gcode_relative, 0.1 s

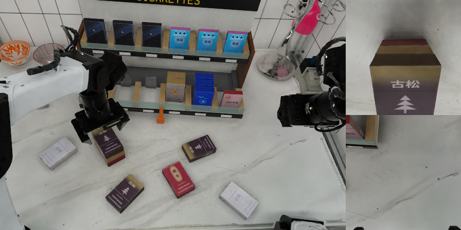R 263 -334 220, 50 -2 -86, -2 -100 1, 68. L 297 137 96, 0 -1 -100, 51 -86 1, 83. Camera -120 3 742, 59 -7 -80, -5 -100 5

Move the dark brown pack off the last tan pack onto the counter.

T1 G91 G1 X0.0 Y0.0 Z0.0 A0.0 B0.0 C0.0 S68.2
T2 G91 G1 X-2.0 Y1.0 Z-4.2 A0.1 B0.3 C0.0 S83.8
